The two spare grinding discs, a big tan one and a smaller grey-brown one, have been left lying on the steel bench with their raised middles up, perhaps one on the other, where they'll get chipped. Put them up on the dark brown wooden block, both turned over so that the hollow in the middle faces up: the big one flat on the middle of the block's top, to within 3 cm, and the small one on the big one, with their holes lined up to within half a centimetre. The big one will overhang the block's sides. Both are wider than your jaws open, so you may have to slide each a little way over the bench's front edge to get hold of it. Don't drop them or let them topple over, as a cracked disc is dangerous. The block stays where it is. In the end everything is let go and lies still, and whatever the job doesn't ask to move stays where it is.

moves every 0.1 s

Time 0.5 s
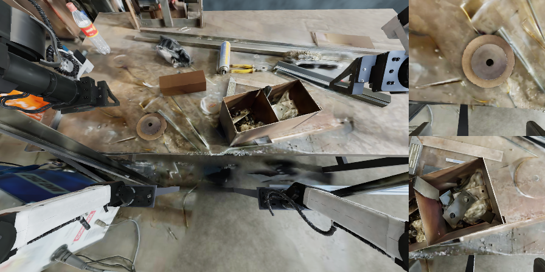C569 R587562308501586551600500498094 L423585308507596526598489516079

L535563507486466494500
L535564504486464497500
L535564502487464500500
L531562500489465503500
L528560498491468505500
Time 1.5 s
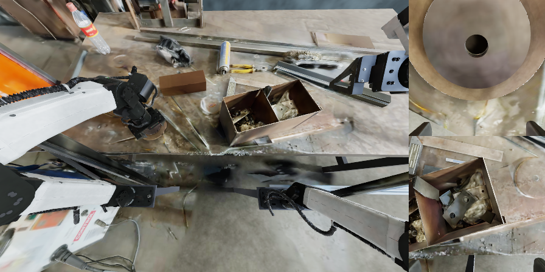C569 R587562308501586551600500498094 L443625306500600500576499565079

L498502502501498503500
L497502500500499503500
L497502499499499503500
L497503498499499503500
L497502498499499503500
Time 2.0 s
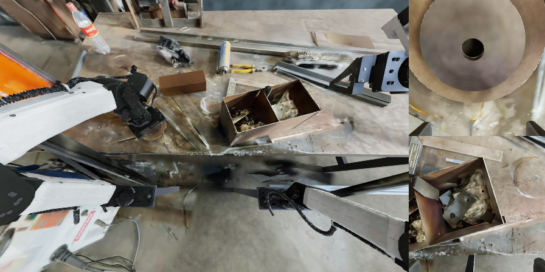C569 R587562308501586551600500498094 L443625307501600502575498567079

L497502497499499503500
L496502497498500503500
L496502497498500503500
L496502497498500503500
L497502497499500503500
L497502498499500503500
L497502497499500503500
L497502497498500503500
L496502497498500503500
L496502497498500503500
L497502497499500503500
L497502497499500503500
L497503497499500503500
L496502497498500503500
L496502497498500503500
L496502497498500503500
L497502498499500503500
L496511498499500503500
L495520498499500503500
L494527498498500503500
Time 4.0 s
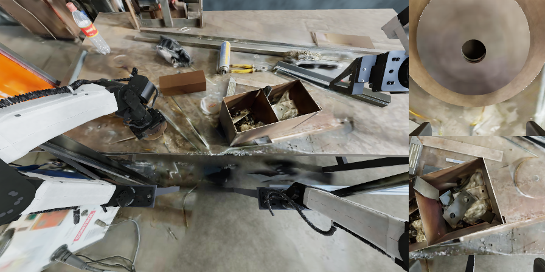C569 R587562308501586551600500498094 L443628306501600502574498567079

L494528500499500503500
L495521502
L495516503
L495513504
L494513503
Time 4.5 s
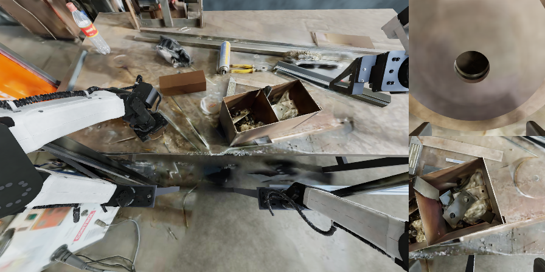C569 R587562308501586551600500498094 L443635307501600502574498567079

L492513502499500503500
L491512502499500503500
L489511503498500504500
L486511506498500504500
L483510509498500504500
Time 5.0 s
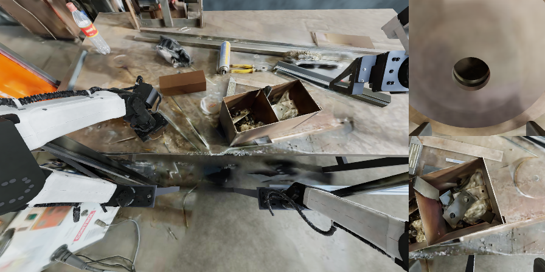C569 R587562308501586551600500498094 L443636307502600501574498568079

L480508513499501504500
L476507518500502505500
L474505521501502506500
L472503523501503507500
L471502526502503508500
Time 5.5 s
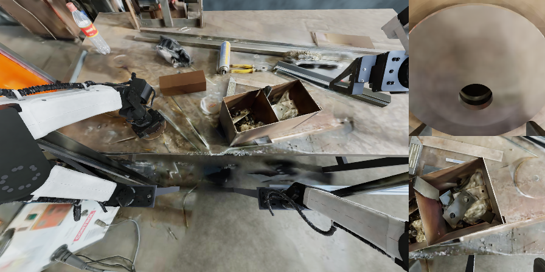C569 R587562308501586551600500498094 L439635311504600499573498569079

L469501528503503508500
L470502529503503508500
L471499528503503507500
L473497527503503506500
L476496525502503505500
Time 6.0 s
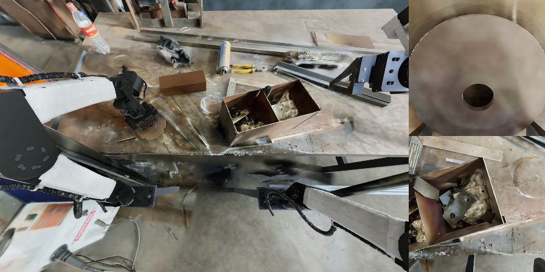C569 R587562308501586551600500498094 L430635320501600501573499569079

L478498523501503505500
L481502521501503504500
L481505518500503504500
L482508516500502504500
L481510517499502504500
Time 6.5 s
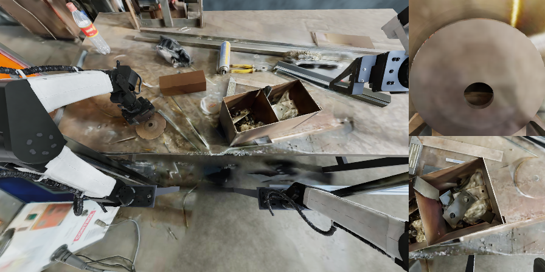C569 R587562308501586551600500498094 L425636326500600503574498568079

L481510517499502504500
L479510518500502504500
L478507520501501504500
L478505522501501504500
L479504523502502504500
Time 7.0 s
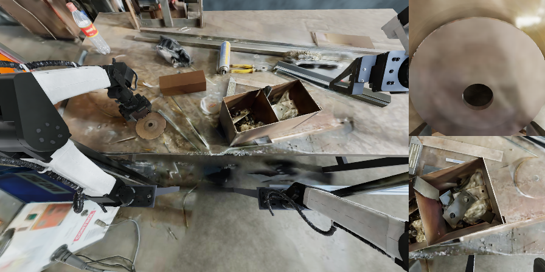C569 R587562308501586551600500498094 L420637331499600502573499568079

L481504520501502504500
L484503515501502503500
L488503511500502503500
L489504509500501503500
L489506509500501503500
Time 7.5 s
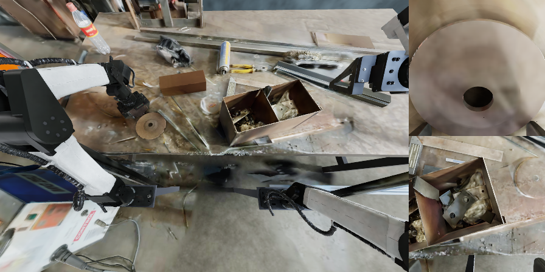C569 R587562308501586551600500498094 L417638335499600503574499567079

L488506510
L487505511
L488506510
L490506507
L492505504499501503500
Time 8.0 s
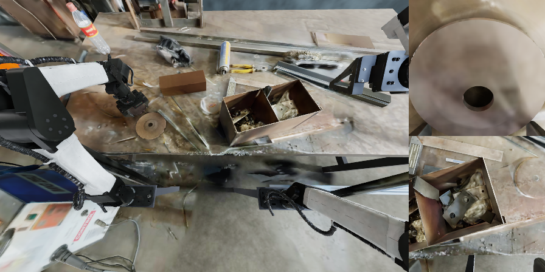C569 R587562308501586551600500498094 L415638338498600504574499567079

L492505503499501503500
L492505503
L500500500500500500500
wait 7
L502501496500500501500
L505502491500500502500
L507503487500499503500
L508503483499499504500
L512503480498499503500
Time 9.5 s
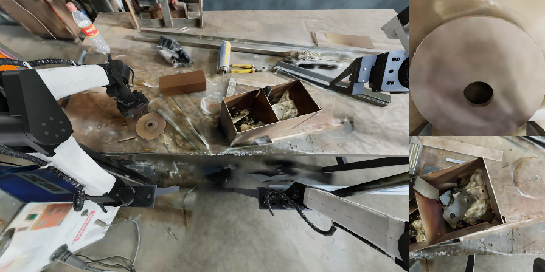C569 R587562308501586551600500498094 L416638337495600508574498567079

L515503477497499501500
L517503475496498500500
L517505475496498499500
L518503475496498499500
L520503473496498499500
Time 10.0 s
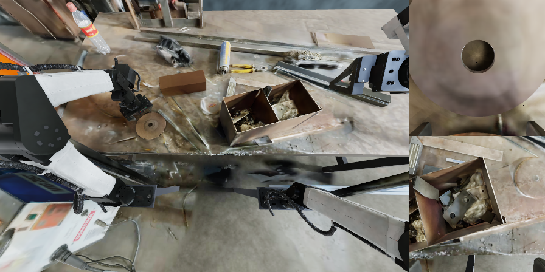C569 R587562308501586551600500498094 L420638332492599509574500567079

L523505471496498498500
L526505470495499498500
L529505468495499497500
L531506467494499496500
L531505464494499496500
